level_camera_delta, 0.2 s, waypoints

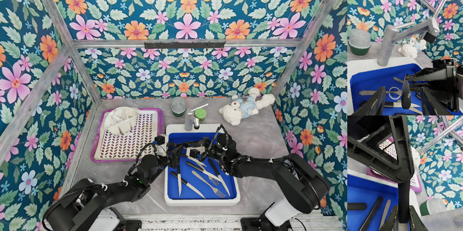R 59 743 423, -88 23 42, 14 -71 69, 15. L 9 715 401, 62 10 78, 75 -38 -54, 50. Camera 892, -1 78 63, 100 1 0

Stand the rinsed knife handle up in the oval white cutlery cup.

R500500500500500500485 L504495503502502498501
